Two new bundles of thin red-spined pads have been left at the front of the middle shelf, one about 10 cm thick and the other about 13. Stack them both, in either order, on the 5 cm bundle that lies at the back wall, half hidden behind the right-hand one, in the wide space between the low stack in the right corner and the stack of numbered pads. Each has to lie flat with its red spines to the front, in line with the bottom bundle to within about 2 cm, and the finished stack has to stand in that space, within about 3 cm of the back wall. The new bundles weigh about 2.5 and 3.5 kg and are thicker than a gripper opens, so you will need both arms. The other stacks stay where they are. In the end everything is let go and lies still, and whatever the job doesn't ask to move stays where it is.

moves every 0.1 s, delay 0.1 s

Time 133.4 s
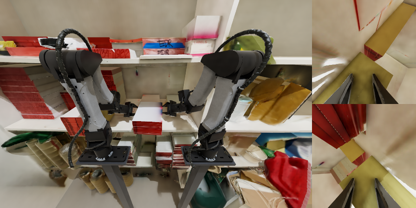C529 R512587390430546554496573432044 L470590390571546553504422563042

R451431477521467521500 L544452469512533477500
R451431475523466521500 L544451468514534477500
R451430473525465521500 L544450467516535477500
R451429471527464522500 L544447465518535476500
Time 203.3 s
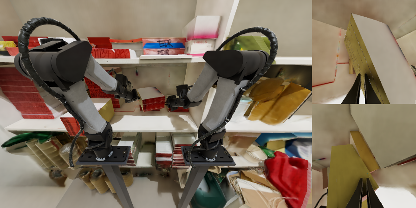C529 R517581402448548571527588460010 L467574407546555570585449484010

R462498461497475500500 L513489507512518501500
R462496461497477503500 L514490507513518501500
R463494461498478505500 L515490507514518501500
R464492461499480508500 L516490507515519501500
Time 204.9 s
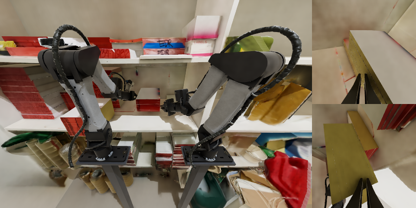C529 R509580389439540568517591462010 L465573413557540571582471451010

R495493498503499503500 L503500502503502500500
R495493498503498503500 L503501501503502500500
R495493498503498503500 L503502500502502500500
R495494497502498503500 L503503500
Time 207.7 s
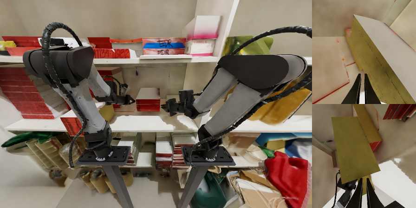C529 R509576382432532566513594468010 L460578399558545568581463455010

R508514492496505496500 L497509461492496496500
R506516493494505495500 L501508461493497495500
R504517493493504495500 L503508462494498494500
R502514498494505494500 L514504467496504491500
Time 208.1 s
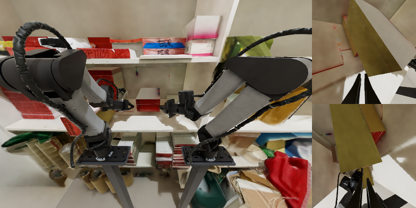C529 R505574377427530561514594470010 L461582385560547565580456458010

R501513502494505494500 L522499474498509489500
R504514506494507494500 L519496485500508491500
R505509512496509494500 L521490493504510493500
R506508514496510494500 L521485499507511494500
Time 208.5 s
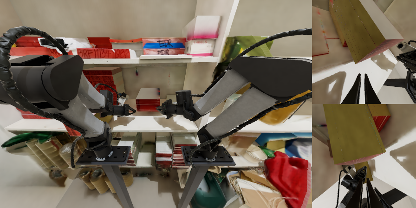C529 R500573374424531557516594470010 L467583377570543557571447454010

R506509515496510494500 L521483503509511495500
R511512516495511494500 L512486505507506496500
R513513517495512494500 L509485508508505498500
R513513518495512493500 L508485510509504499500
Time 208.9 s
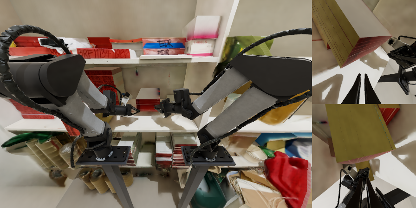C529 R498572375423531556516594470010 L473581375578537551562446444010

R512512518496512493500 L508486511509504499500
R512511519496512494500 L507485513509503500500
R513513518496512494500 L505484514509502500500
R514513518496512494500 L505483515510502500500
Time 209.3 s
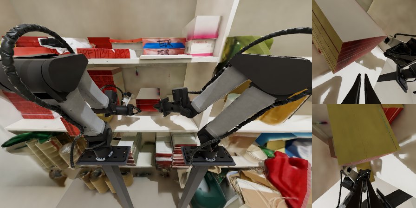C529 R496571376424531557516594470010 L476580375582534546558447438010

R513512518496512494500 L505482516510502500500
R514511518496512494500 L504483515509501500500
R515512517496511494500 L502484514508500500500
R516514515496511494500 L499486513507498500500
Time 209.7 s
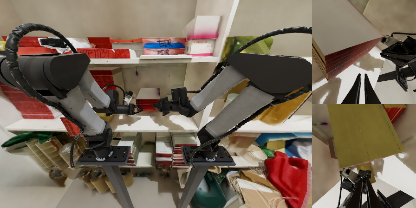C529 R496570377424531558516594470010 L478579376583532545555449434010

R517515514496511493500 L498487513506498500500
R517515514496511493500 L498488512505498501500
R516515514496511494500 L498489511505498501500
R515512513497510495500 L498491510504498501500
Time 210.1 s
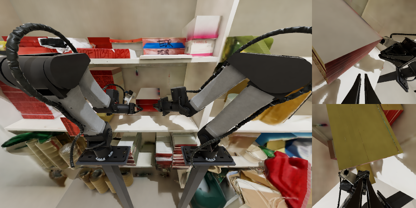C529 R497572378426533559517593468010 L478577378583531546555450433010

R512509510498507496500 L498494507503498501500
R508504507499505497500 L498497505
R504501504 L498498503
L499499502
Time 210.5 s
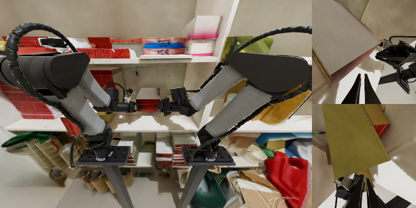C529 R500574380432538563519592465010 L478576379583530547556452432010

hold
hold
hold
hold
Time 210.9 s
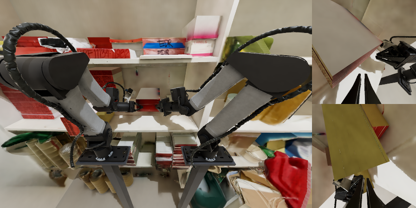C529 R500574380432538563519592465010 L478576379582530548557453433010

hold
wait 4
R499499505 L500501506
R499499511 L500501512
R502494518502503501500 L496497520503497501500
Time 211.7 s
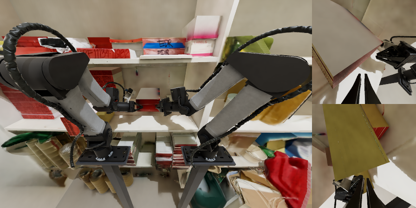C529 R500574382433538564519592465010 L478576381582530548557453432010

R504490520504505502500 L492494523506495503500
R504489519505506502500 L491493522507493505500
R505488523506508501500 L491493525507491506500
R505487528506510500500 L490491530508490508500
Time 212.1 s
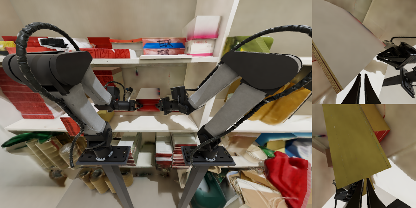C529 R500574383432538563519592464010 L477575383581530550558454433010

R506487532506512500500 L489491534509488509500
R507486534506513500500 L489490537509487509500
R508487536506513500500 L488489538509487509500
R509486536507514500500 L488489539509488509500
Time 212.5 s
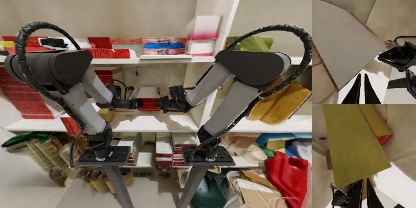C529 R500574388435539566519591464010 L477575388577534554564459435010

R509487536507514499500 L488489539509488508500
R510487535507514499500 L489489538509489507500
R509487535506513500500 L488489538509489507500
R509487535506513500500 L488489539509489507500
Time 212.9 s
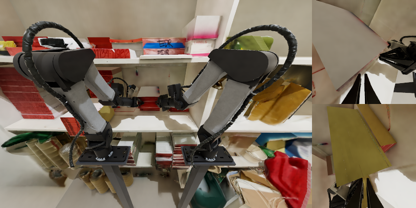C529 R500574394440540570518591464010 L478575394574537557568462437010

R509487535506513500500 L488488540509489506500
R509488534506513500500 L488488540509490506500
R509489534506512499500 L488488540509491505500
R509489530506511500500 L488488537509491504500
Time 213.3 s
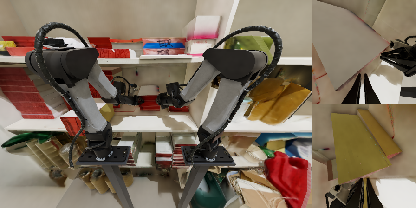C529 R500573401445540573517592464010 L478575400571539559570464439010

R509490527505510500500 L488488534509492504500
R511488523506511500500 L485484532511491504500
R512485523508511501500 L483480533513490505500
R512486520507511501500 L483481530513490505500
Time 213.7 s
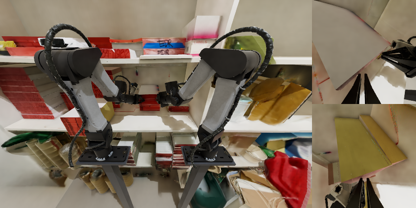C529 R500573404447539575517592464010 L478575403570539560571465439009

R511486519507510501500 L483481529513490504500
R505496510503505500500 L491492517507495503500
R499505501499501499500 L498502504500499501500
R499505501 L498502505
R500504502 L497502505
R500504502 L496502506
R500504502 L496502506
R500504502 L496502506
R500504502 L496502506
R501504502 L496502506
R501504502 L497501505
R501503503 L497500505
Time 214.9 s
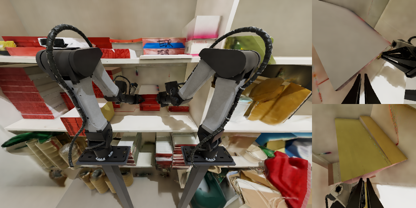C529 R500573404447539575517592464010 L478576403571539559571464439009

R501503503 L496499505
R501502502 L496499505
R501501502 L497499505
R501500502 L497499505
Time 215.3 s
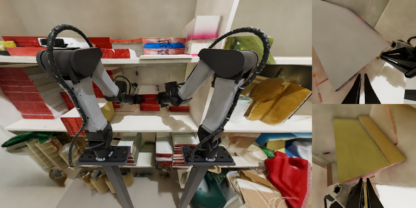C529 R500574404448540575518591463010 L478576403571539559571464439009

R502500502 L497499505
R502500502 L497499505
R501499502 L497499505
R501499502 L497499505
L497499505
R501499502 L497499505
L497499505
R501499502 L497499505
R500500494 L497500497
R500500486 L497501489501499501500
R499502482500498500500 L484494486502499502500
R497504478500495500500 L471488484504499504500
R494503476500492501500 L463483481504500504500
R493501480500493501500 L476490482502502503500
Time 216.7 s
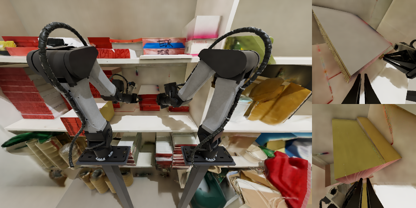C529 R500576402449542576519591463010 L469572403565539565576470442009

R491500479500492501500 L479491481501504502500
R490500477501490501500 L480490480501505502500
R489502474501489501500 L472485479502503502500
R492502477500490501500 L484487481502504501500
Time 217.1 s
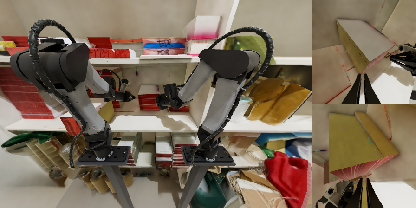C529 R499577399447542574521591463010 L457568402559540570581478445009

R490500477500489501500 L486489479501504500500
R490499476501489501500 L483492479499503500500
R488501472501487501500 L473489479500500501500
R490503475500489501500 L484490482
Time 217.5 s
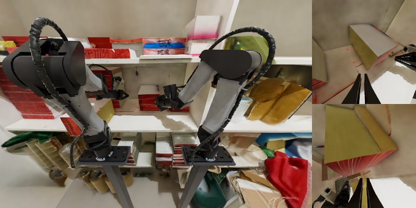C529 R497577396444542572523591465010 L446563400552541575585484450009

R491502476500489501500 L486493479500502498500
R490500476501489501500 L483496478498501496500
R490501473500488501500 L473494477498498496500
R491500476500489501500 L486493481499501496500
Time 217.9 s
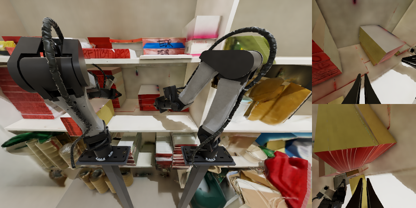C529 R496579392441543569526590466010 L434561397545542579589487457009

R491500476500489501500 L489495480499501495500
R491502475500488501500 L487498479498499493500
R491504472500487501500 L476497477498496493500
R492503475500489501500 L487498482499499493500
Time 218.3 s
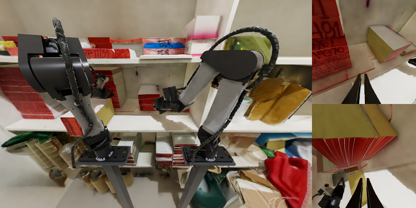C529 R494579389438543566528590467010 L423560394537544582593488465009

R491501475500489501500 L489500482498499492500
R491500475501489502500 L488501480498498491500
R491501473501488502500 L478499478498495491500
R493501476500489501500 L488499483499498491500
